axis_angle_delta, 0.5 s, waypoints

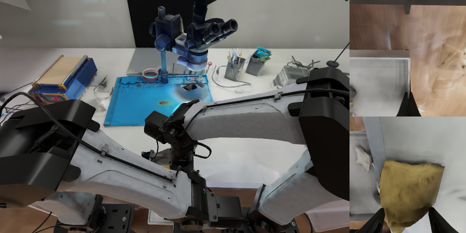R 137 -17 34, 0 -2 -100, 100 -3 0, 63. L -3 -28 -11, 0 1 -100, -100 0 0, 1. Camera -83 -6 549, 66 3 -75, 3 -100 -1

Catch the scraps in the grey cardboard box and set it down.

right position: 4.9 -2.8 -0.1; rotation: 0.35 0.04 0.94 1.5; gripper: 6.2
left position: 0.0 0.0 0.0; rotation: -0.71 0.27 0.65 0.1; gripper: 0.1
